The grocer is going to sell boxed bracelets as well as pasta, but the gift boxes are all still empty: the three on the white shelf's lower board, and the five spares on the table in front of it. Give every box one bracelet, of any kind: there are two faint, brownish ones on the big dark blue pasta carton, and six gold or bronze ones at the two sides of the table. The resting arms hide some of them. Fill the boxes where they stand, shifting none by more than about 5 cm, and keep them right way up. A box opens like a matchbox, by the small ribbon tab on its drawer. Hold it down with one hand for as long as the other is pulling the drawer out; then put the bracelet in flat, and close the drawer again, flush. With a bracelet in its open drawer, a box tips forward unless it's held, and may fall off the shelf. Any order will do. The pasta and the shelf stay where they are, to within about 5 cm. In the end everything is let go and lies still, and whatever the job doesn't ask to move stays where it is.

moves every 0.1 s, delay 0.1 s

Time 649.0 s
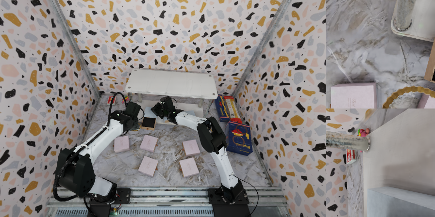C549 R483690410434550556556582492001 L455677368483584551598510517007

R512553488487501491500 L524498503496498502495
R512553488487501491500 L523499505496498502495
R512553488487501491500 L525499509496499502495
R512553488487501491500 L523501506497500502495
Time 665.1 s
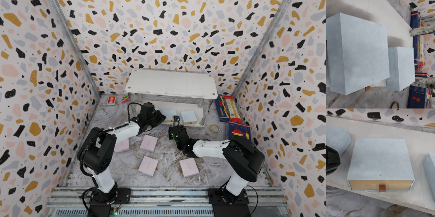C549 R521686376484541590598498519041 L508681385564552557559419507006

R500497501
R500497501
R500497500
R500497501 L501504512
R499497501 L503507524501501500500
R499497501 L504512536
R500497501 L502515539
R500497501 L498510529
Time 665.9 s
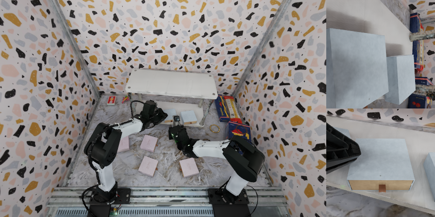C549 R521686376484541590598498518041 L511683393565551556558419507006

R498503508502499502500 L497508524
R497509515503499504500 L499507522
R496520521502498503500 L498512518502500500500
R496533525 L495518511
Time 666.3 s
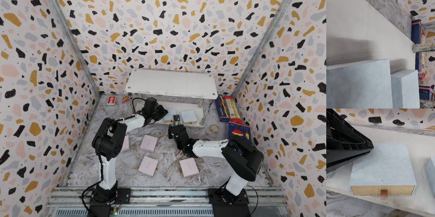C549 R520686377483538591598501518041 L512686401565550557558419506006

R495529525499498498500 L491526499497499503500
R493517522500497498500 L489529493494499505500
R493507519501497499500 L487532490491499506500
R494503514501497499500 L486534489491499507500
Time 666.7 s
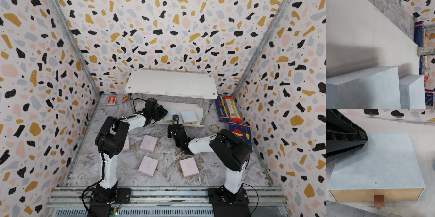C549 R520694385484539591599500517041 L512690403565551556558419507006

R496507509500497498500 L485534488490499507500
R497509506499497498500 L484538487489498508500
R498509505499498498500 L484540486489498508500
R498509505499498498500 L483542485488498508500
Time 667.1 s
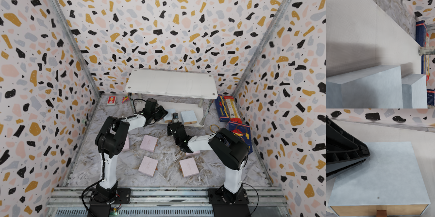C549 R519693386483538591598501518041 L512690403565551556558419507006

R498509505499498498500 L483545484487499509500
R498509505498498497500 L483548482486499509500
R499509505498498497500 L482550482485499510500
R499509504498498497500 L482550482485499510500
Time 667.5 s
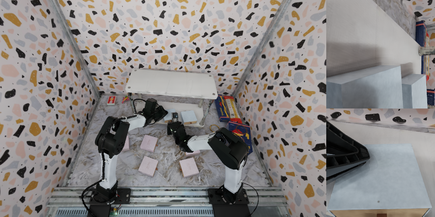C549 R519693387483538591598501518041 L512690403565551556558419507006

R500512502498498497500 L482549482485499510500
R500513502498498497500 L482549482485498510500
R499513501498498497500 L482549482485498510500
R499513501498498497500 L482549482485499510500
R499512501498498497500 L482550482485499510500
R499512502498498497500 L482549482485498510500
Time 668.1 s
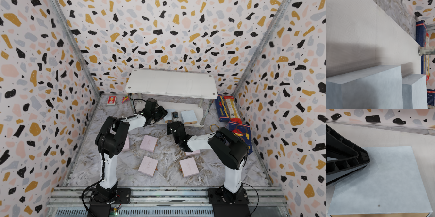C549 R519693388483538591598501517041 L512690403565551556558419507005

R499512502498498497500 L482549482485498510500
R499512502498498497500 L482549482485499510500
R499511502498498497500 L482549482485499510500
R499511501498498497500 L482549482485499510500
R500509501498498497500 L482549482485498510500
R500507501 L482549482485498510500
R500507501 L482549482485498509500
